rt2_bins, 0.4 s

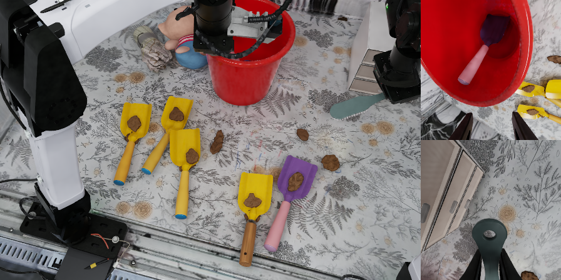R 408 -245 115, 26 -17 -95, -88 -44 -17, 21. L 362 114 219, 40 9 -91, -89 -17 -41, 43. Camera -148 -19 729, 49 14 -86, 26 -97 -1

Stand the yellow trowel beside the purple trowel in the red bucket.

0 128 128 128 128 128 128 255 95 123 117 117 120 163 133
